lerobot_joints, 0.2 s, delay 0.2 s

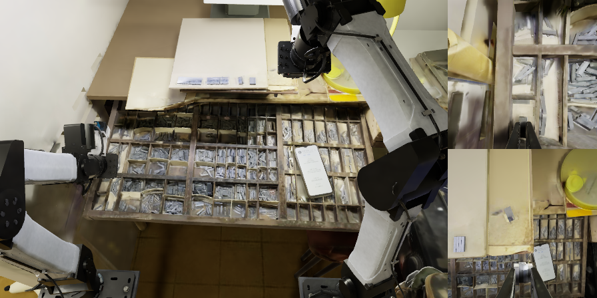R joints 23 109 124 -77 15 19, 420 -161 307, 52 -6 -85, -2 -100 5, 18. L joints 8 89 30 5 -2 8, 330 339 28, 57 11 -82, 3 -99 -11, 8. Camera -104 -12 736, 58 1 -82, 3 -100 1
{"right_j1.pos": 22.6, "right_j2.pos": 108.7, "right_j3.pos": 124.0, "right_j4.pos": -77.2, "right_j5.pos": 14.7, "right_j6.pos": 18.8, "right_grip.pos": 19, "left_j1.pos": 7.8, "left_j2.pos": 89.5, "left_j3.pos": 29.8, "left_j4.pos": 4.8, "left_j5.pos": -1.8, "left_j6.pos": 8.4, "left_grip.pos": 9}

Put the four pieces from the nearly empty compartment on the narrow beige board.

{"right_j1.pos": 22.1, "right_j2.pos": 112.2, "right_j3.pos": 124.8, "right_j4.pos": -72.1, "right_j5.pos": 12.3, "right_j6.pos": 18.3, "right_grip.pos": 16, "left_j1.pos": 7.8, "left_j2.pos": 89.5, "left_j3.pos": 29.8, "left_j4.pos": 5.0, "left_j5.pos": -1.8, "left_j6.pos": 8.4, "left_grip.pos": 6}
